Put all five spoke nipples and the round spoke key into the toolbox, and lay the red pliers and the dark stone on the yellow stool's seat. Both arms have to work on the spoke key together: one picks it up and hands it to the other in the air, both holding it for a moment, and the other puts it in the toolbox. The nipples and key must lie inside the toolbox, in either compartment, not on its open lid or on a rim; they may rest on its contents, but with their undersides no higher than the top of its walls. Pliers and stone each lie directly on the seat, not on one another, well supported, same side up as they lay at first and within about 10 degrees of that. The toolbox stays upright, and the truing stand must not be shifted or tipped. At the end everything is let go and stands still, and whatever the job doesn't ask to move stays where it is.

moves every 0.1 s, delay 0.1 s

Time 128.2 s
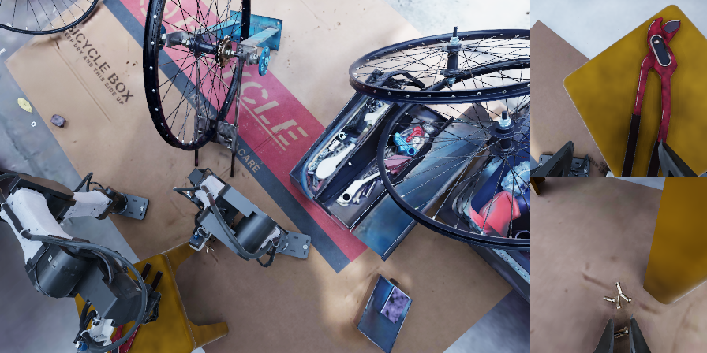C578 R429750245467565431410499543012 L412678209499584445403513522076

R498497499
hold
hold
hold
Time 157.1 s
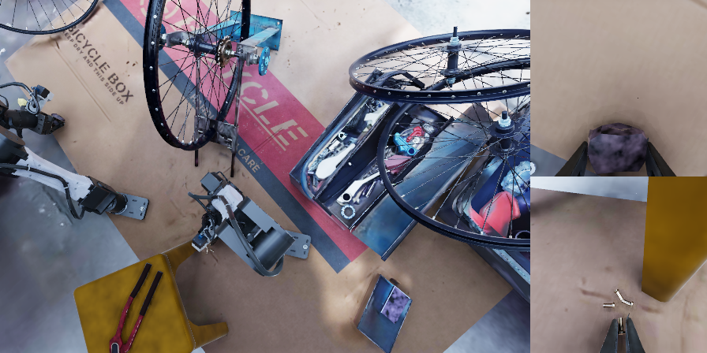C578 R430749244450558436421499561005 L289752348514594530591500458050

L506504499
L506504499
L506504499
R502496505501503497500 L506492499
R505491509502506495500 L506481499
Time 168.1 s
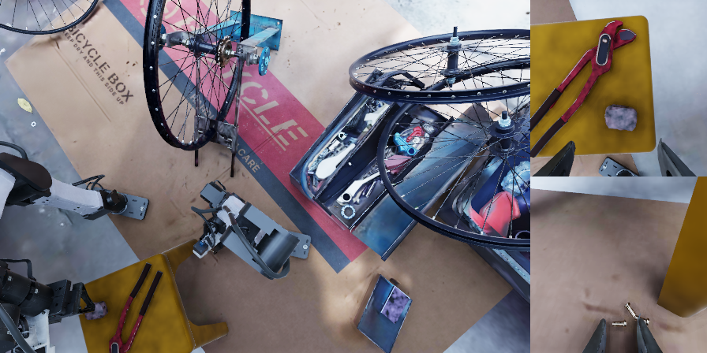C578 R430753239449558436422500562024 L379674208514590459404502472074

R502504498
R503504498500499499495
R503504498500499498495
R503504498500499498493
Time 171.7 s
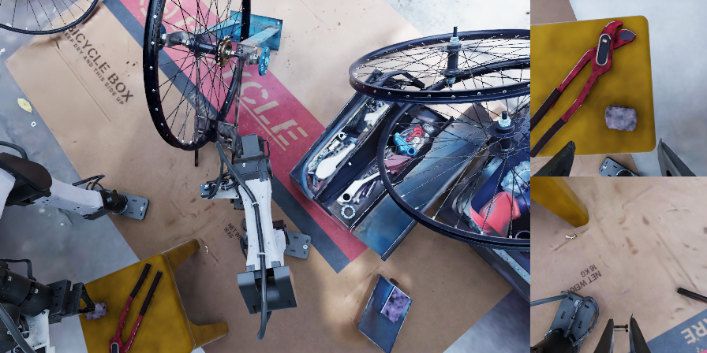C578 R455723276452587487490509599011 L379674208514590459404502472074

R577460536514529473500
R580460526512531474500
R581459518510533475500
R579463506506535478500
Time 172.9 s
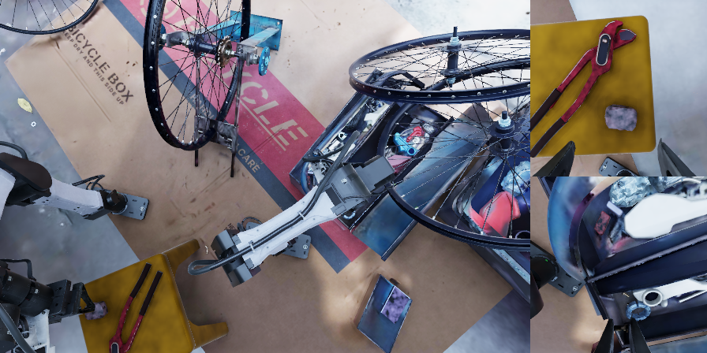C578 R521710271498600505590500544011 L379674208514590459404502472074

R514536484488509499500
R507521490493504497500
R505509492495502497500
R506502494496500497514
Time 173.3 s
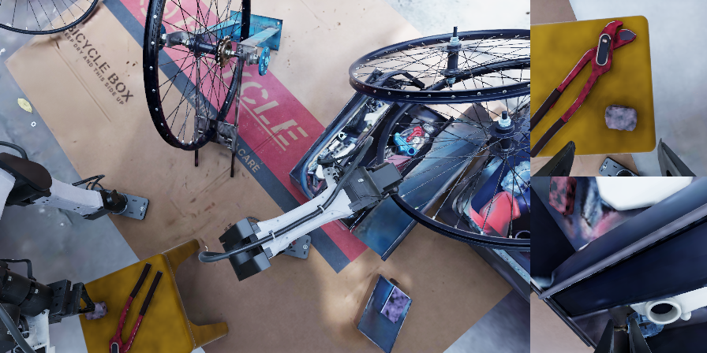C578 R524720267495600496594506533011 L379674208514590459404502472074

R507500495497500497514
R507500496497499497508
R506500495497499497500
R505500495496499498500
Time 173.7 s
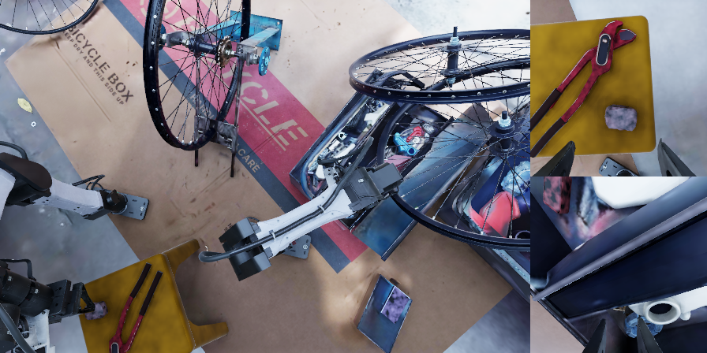C578 R525721267496600496594505533024 L379674208514590459404502472074

R504500496497500498500
R503500497
R502500498
hold
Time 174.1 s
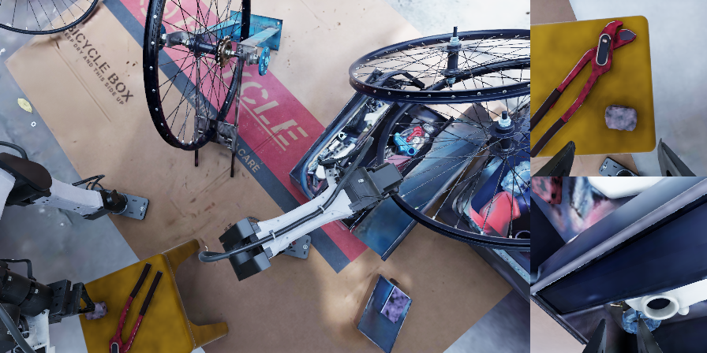C578 R526720266498600493594504533024 L379674208514590459404502472074

hold
hold
hold
R499487501501499500500
R499475502
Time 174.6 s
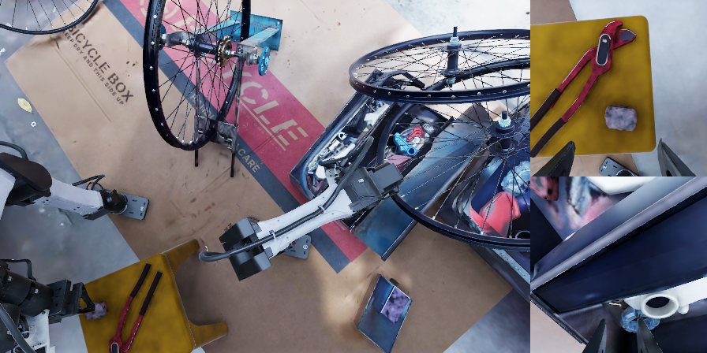C578 R526720266498600492594504533024 L379674208514590459404502472074

R490461514509489497500
R481455527517480493500
R463456543523470492500
R448459556526465493500
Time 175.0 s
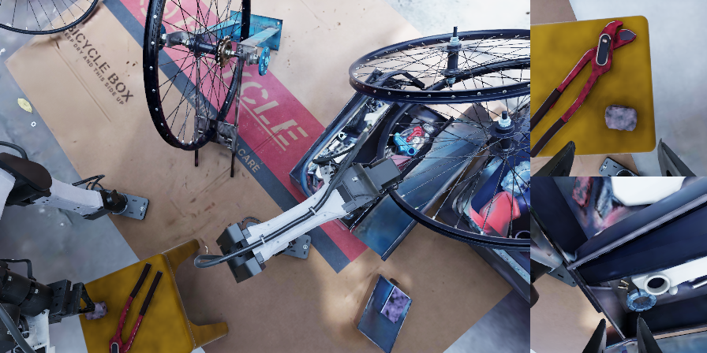C578 R523711268502600497591500542024 L379674208514590459404502472074

R436468556524462499500
R430474551521461504500
R426492536514462510500
R424508524508463514500
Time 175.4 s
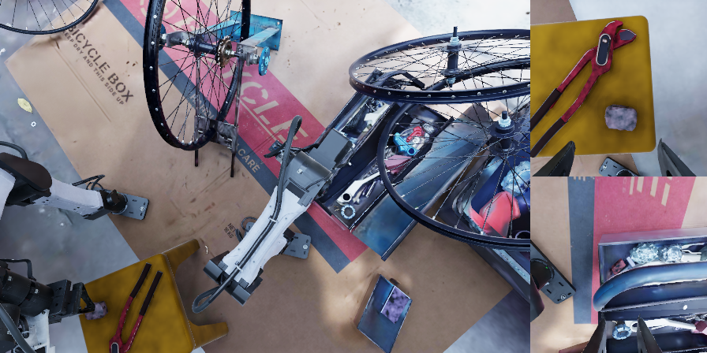C578 R504702285502598518563485576024 L379674208514590459404502472074

R421526507501464518500
R421536498498464520500
R421539487496465522500
R422538480496466523500
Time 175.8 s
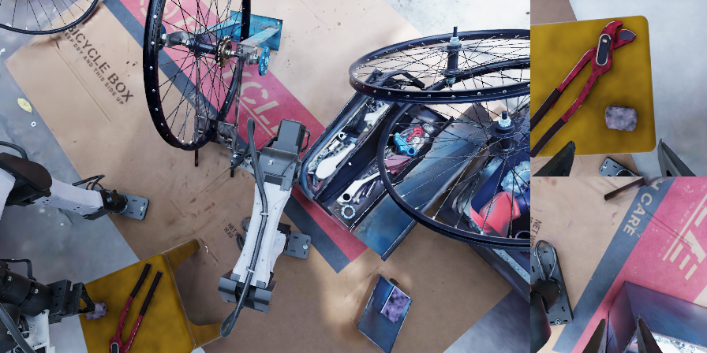C578 R481712288481597512529494595024 L379674208514590459404502472074

R423537470494467525500
R425535464493467526500
R428534456491468527500
R431532450490468527500
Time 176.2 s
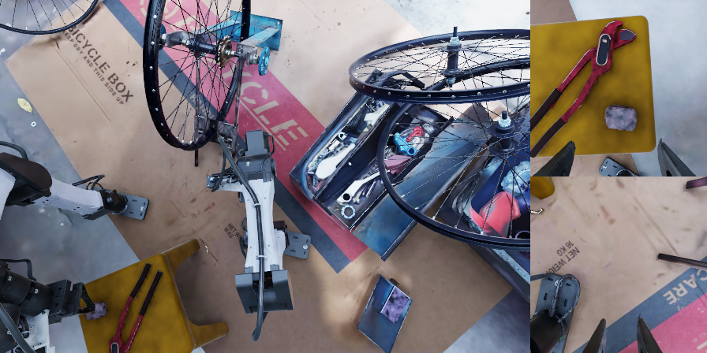C578 R458728280461592493492504600024 L379674208514590459404502472074

R438530440487469528500
R444527432485470528500
R453523430485473528500
R461519429484475527500
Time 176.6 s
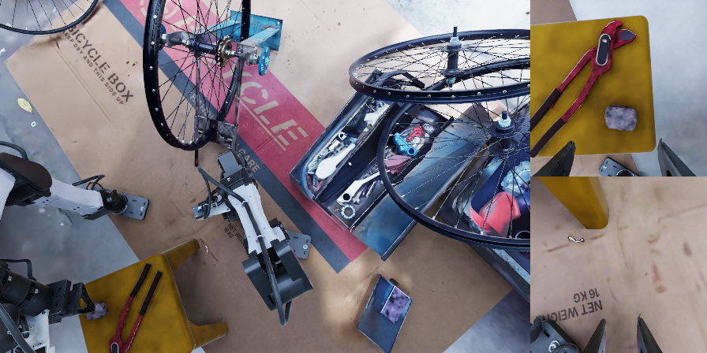C578 R439743264448580470455504589024 L379674208514590459404502472074

R473512439484481522500
R482506449484486517500
R490498467487492511500
R496493478489496506500
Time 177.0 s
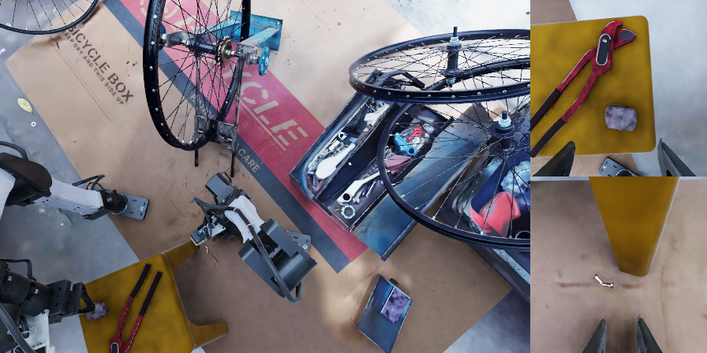C578 R430751248442565452436499577024 L379674208514590459404502472074

R497491487492498504500
R496492490494498504500
R497493491495498504500
R497493492495498504500
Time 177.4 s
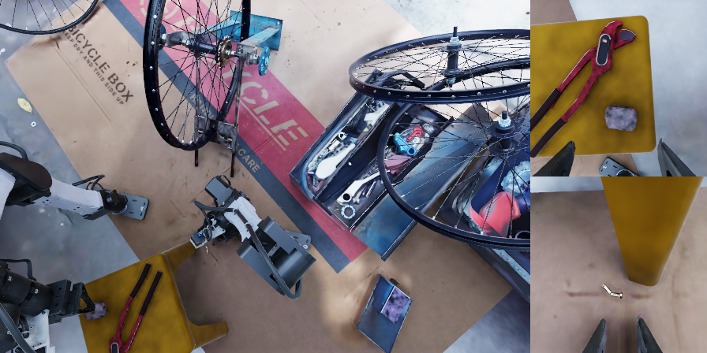C578 R430750246441563449435502576024 L379674208514590459404502472074

R498494493496499503500
R499496495497499502500
R500498497
hold
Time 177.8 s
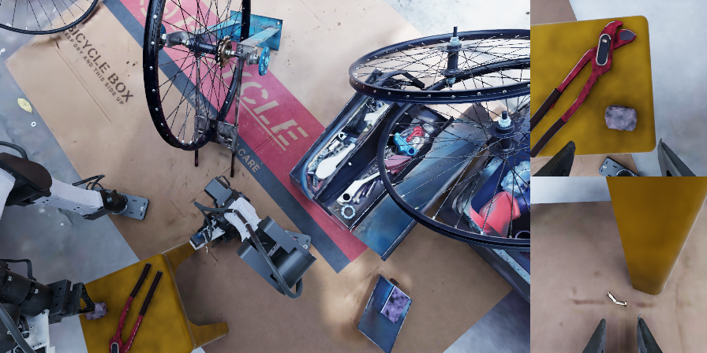C578 R429749244440559445434503575024 L379674208514590459404502472074

hold
hold
hold
R497504497502497501500
R494507494502494502500
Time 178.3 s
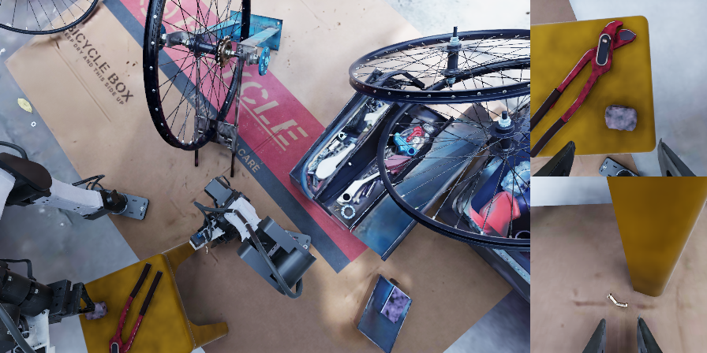C578 R429749244440558445434502575024 L379674208514590459404502472074

R494510492501493500500
R496512492500494498500
R497512494499495498500
R498512495499496498500
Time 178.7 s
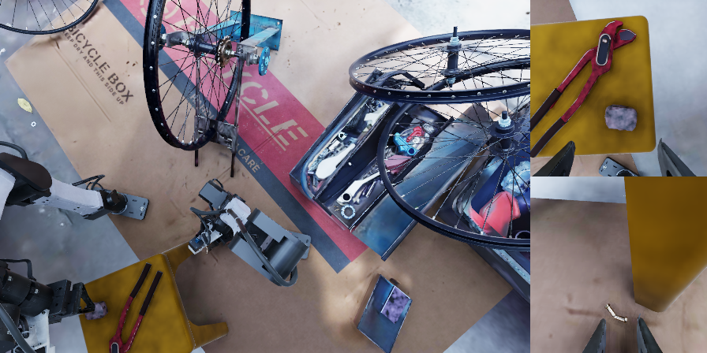C578 R426751241443558441428499569024 L379674208514590459404502472074

R499508497499498498500
R499504499
R501504501
R501504501
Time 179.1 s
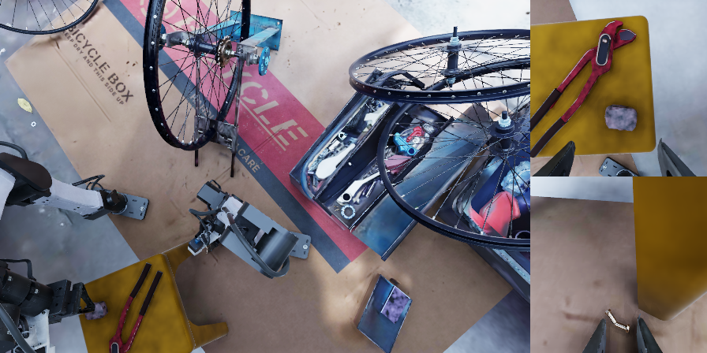C578 R426753240445557439426500567024 L379674208514590459404502472074

R501504501501500498495
R501504501501500498495
R501504502502500498493
R501504502502500498493
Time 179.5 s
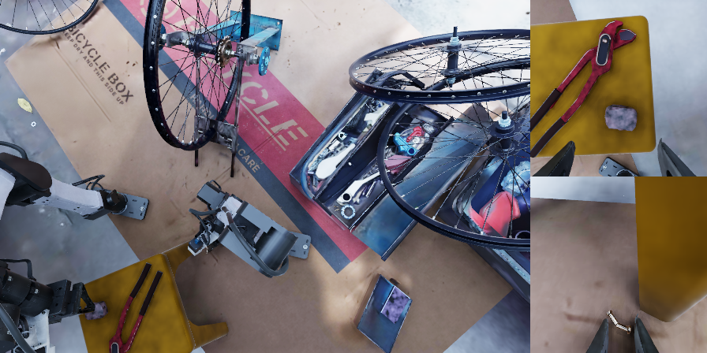C578 R426753240445556438426500567019 L379674208514590459404502472074

R500504503502500498493
R500504503502500498494
R502498505503502499495
R503492508504504500495
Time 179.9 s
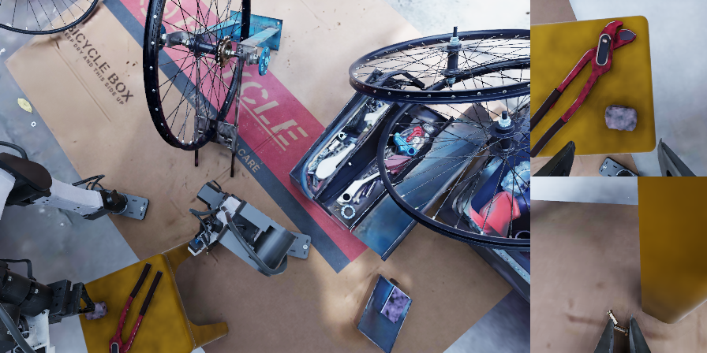C578 R426753239445556437425502567012 L379674208514590459404502472074

R503487509505506501495
R502484510503506503495
R500486505500504504506
R498490502498502504500
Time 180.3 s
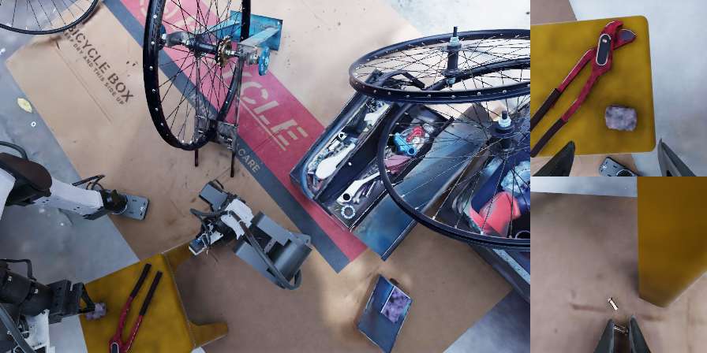C578 R428751242444561444429499570012 L379674208514590459404502472074

R497491501498501504500
R497491500498501504500
R496491500498501505500
R496490500497501505500
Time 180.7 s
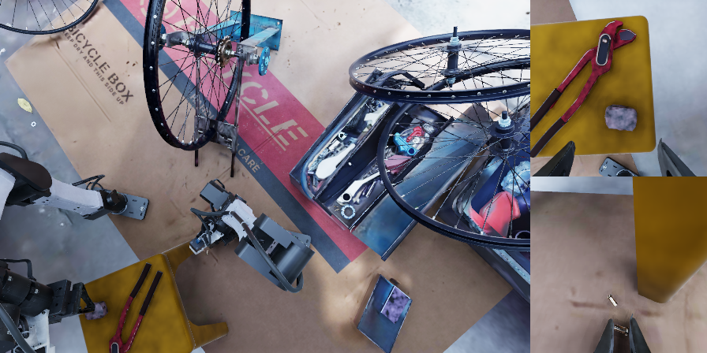C578 R428751242444562445429499571012 L379674208514590459404502472074

R498492498496500503500
R498493497497500503500
R497495499499499503500
R498497499
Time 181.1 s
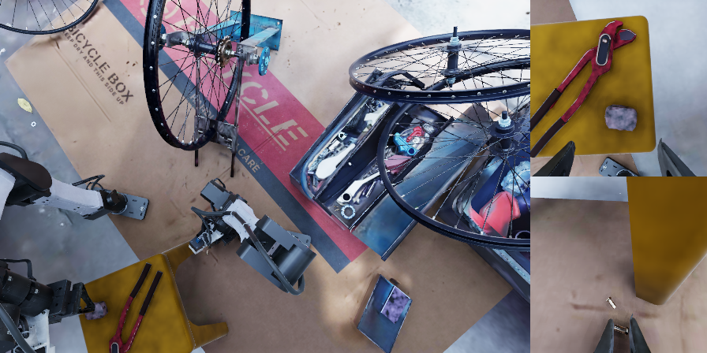C578 R428749242442559444430498571012 L379674208514590459404502472074

hold
hold
hold
hold
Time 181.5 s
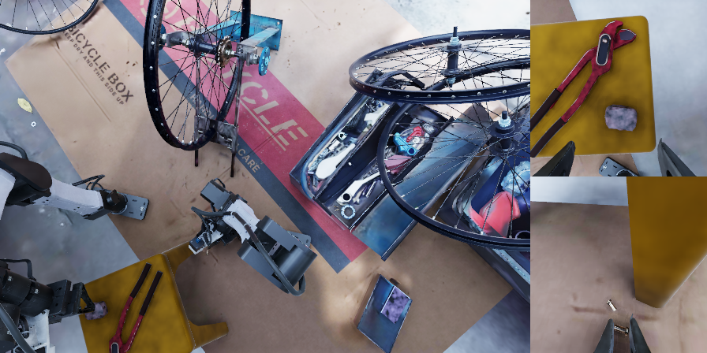C578 R428749242441558443430498571012 L379674208514590459404502472074

R502492510501504495500
R505483519502509491500
R508472543507516488500
R513468560512521485500
R525469569516525482500
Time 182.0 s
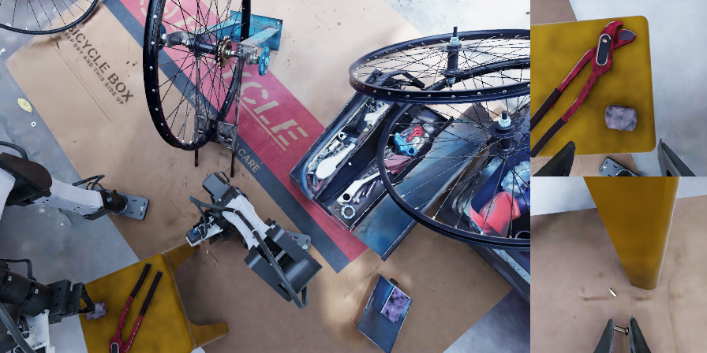C578 R431742248442564449441511580012 L379674208514590459404502472074

R537470571518526480500
R549471567519527478500
R557471563518527476500
R565470555516527475500
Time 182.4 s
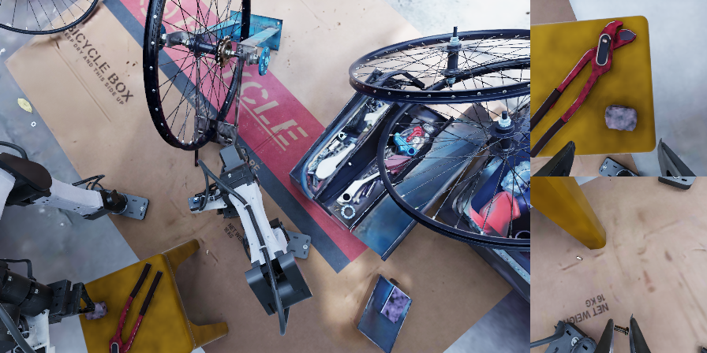C578 R443729269444579476474510596012 L379674208514590459404502472074

R569469549514528474500
R574467540512529474500
R578465533510530474500
R581464523508532475500
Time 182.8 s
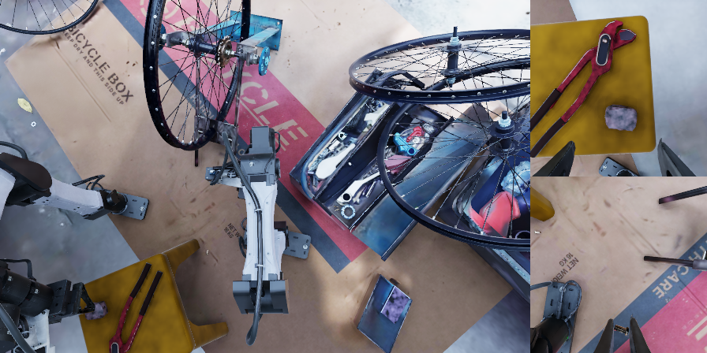C578 R464716285460591505512500599012 L379674208514590459404502472074

R583464515506533476500
R582468502503535478500
R581471492500536480500
R579487476494537485500
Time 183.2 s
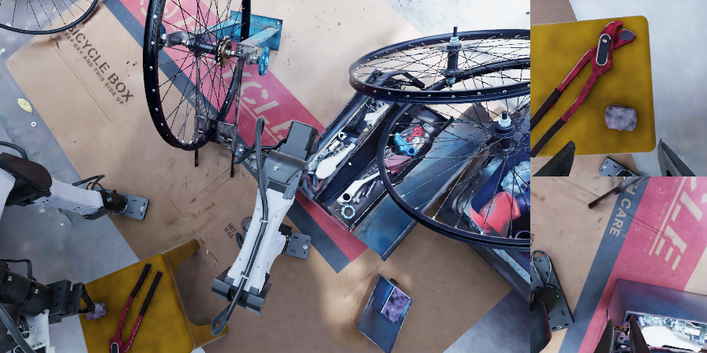C578 R490703290485596524550486586012 L379674208514590459404502472074

R578501465489537489500
R572517452482535495500
R566523447478532499500
R551533452477528502500
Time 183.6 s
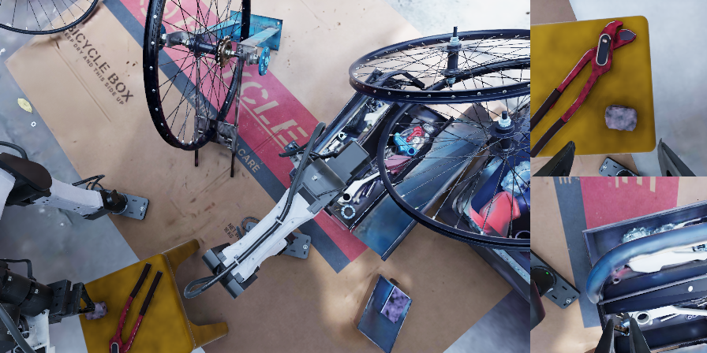C578 R514704279501599516582489556012 L379674208514590459404502472074

R537541459476524505500
R521542472482516503500
R510540480487510502500
R503524486492505500500
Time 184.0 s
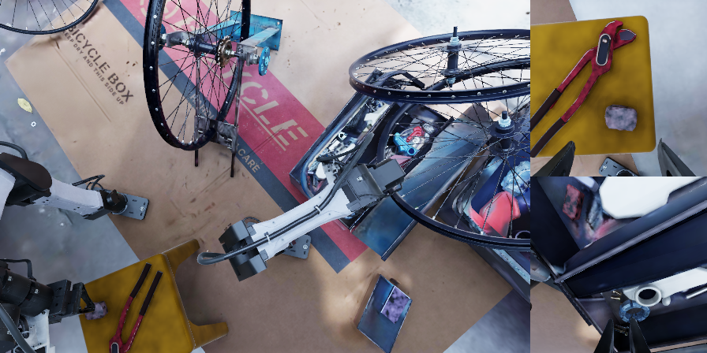C578 R526716269498600499593503537012 L379674208514590459404502472074

R501513489494503500500
R501507491495502499514
R501506492495502499509
R501505492495502499500
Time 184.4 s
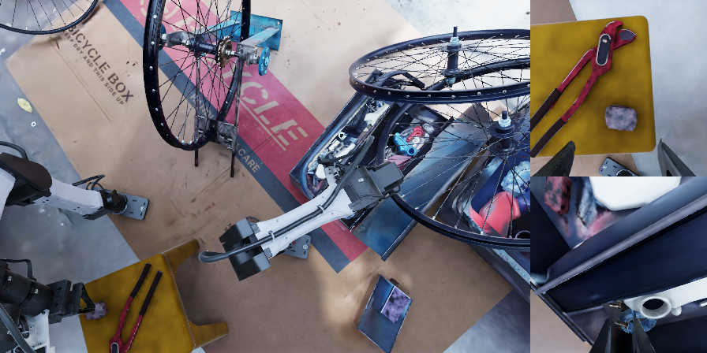C578 R526719268497600497594504535019 L379674208514590459404502472074

R501505493495502499500
R501504494496501499500
R501502496
R501501498
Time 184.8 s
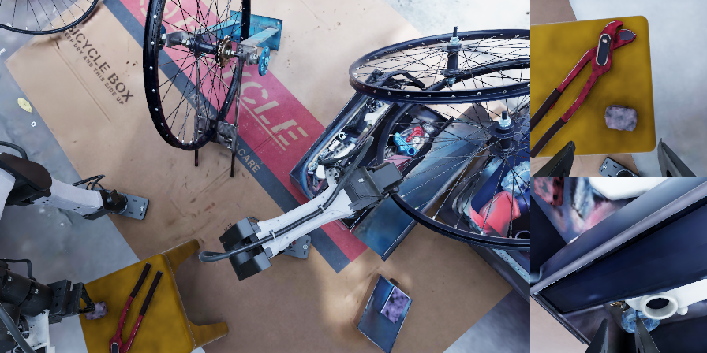C578 R526720266498600493594504533021 L379674208514590459404502472074

hold
hold
hold
hold
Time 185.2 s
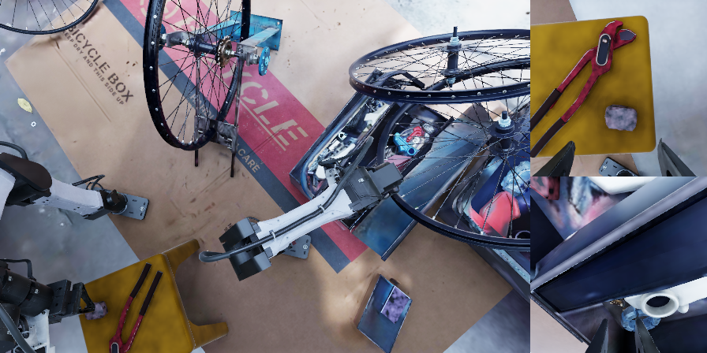C578 R526720266498600492594504533021 L379674208514590459404502472074

R499488501
R499475501501499500500
R493462512509489497500
R487455523516480494500
R471457537522470493500
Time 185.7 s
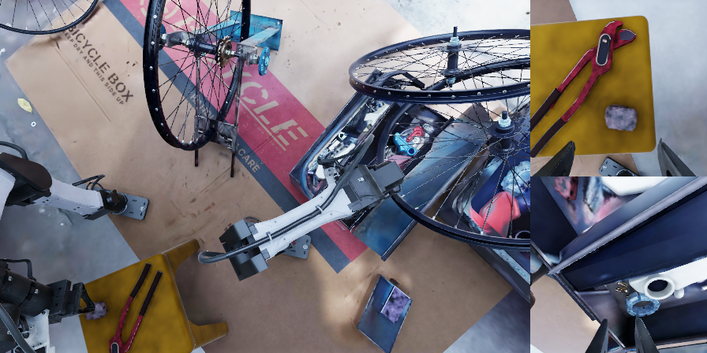C578 R525714266498600493593504536021 L379674208514590459404502472074

R458459549525463493500
R445466551523459496500
R439470549520459499500
R436483536513459504500
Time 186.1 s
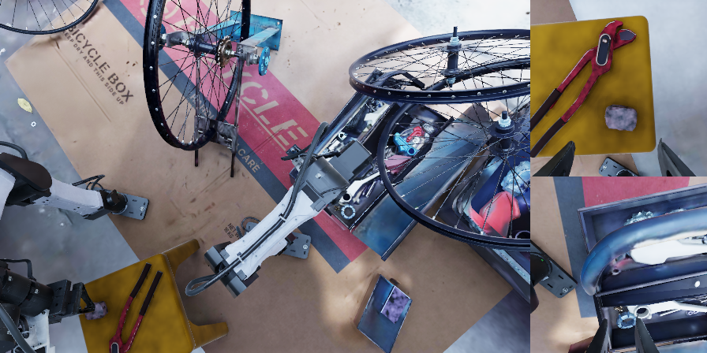C578 R512704280504599515572487568021 L379674208514590459404502472074

R436495525507460507500
R435511510501460510500
R434524497497461513500
R434532485493461515500
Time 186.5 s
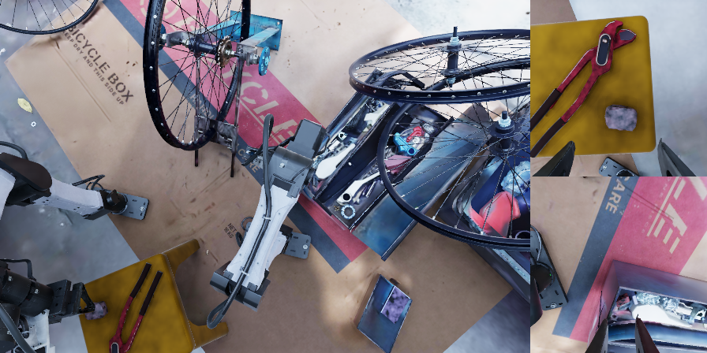C578 R491705288490598517536488592021 L379674208514590459404502472074

R434533481493461517500
R434534475493462519500
R434533470492463520500
R435532463491464522500
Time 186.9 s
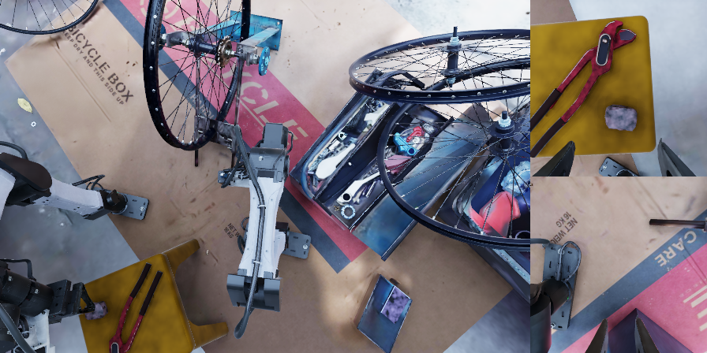C578 R471719282472596496495503600021 L379674208514590459404502472074

R436531458489465523500
R439530452487466524500
R441528449485466524500
R444526444484467525500
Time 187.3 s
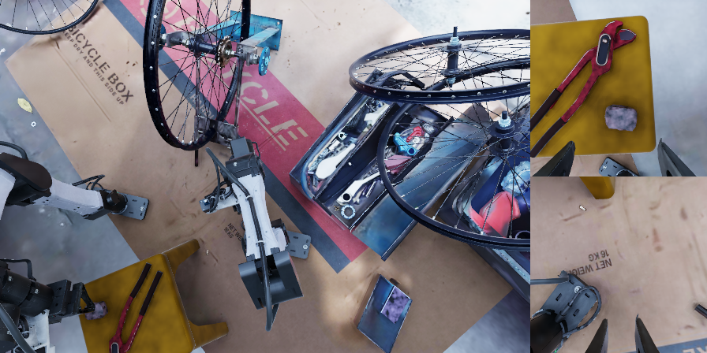C578 R451733269462588471454509589021 L379674208514590459404502472074

R447524441482468525500
R454520440481470524500
R460517441480472522500
R471510452483479518500
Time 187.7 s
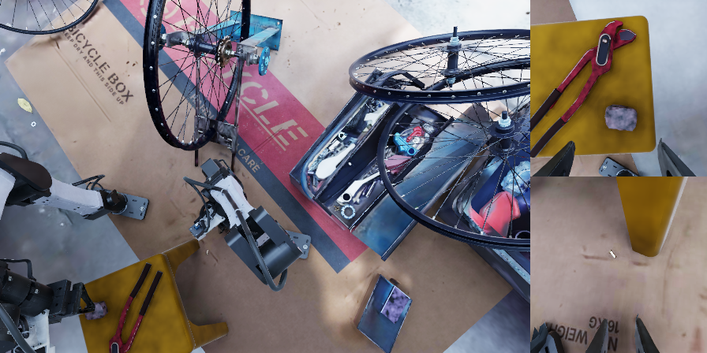C578 R435746252461573444423507563021 L379674208514590459404502472074

R480504462485484514500
R488497477489492510500
R492494486493496507500
R495492493495498506500
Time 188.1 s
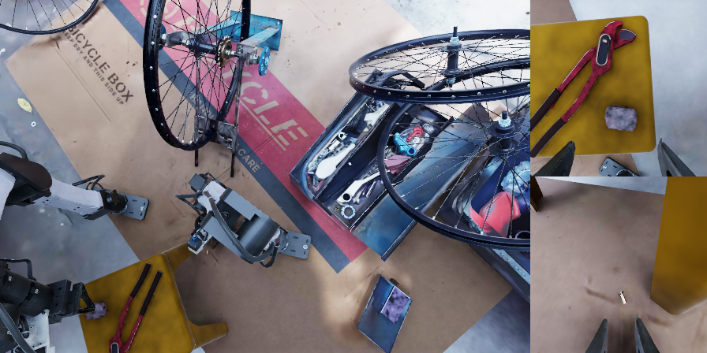C578 R429750242465562430413506549021 L379674208514590459404502472074

R496493495496499505500
R496494496497499505500
R496494496497499504500
R497496496498499503500
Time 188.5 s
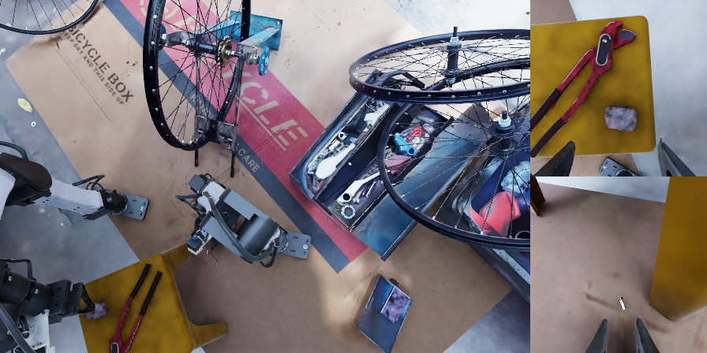C578 R429750241464560429412504548021 L379674208514590459404502472074

R498497498
R499498499
hold
hold
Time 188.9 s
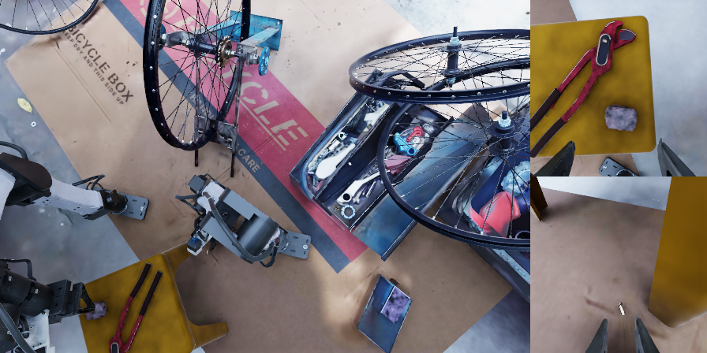C578 R428749240463558427412503547021 L379674208514590459404502472074

hold
R499504495501497501500
R497507491501494502500
R499510488500493500500
R500511489500494499500
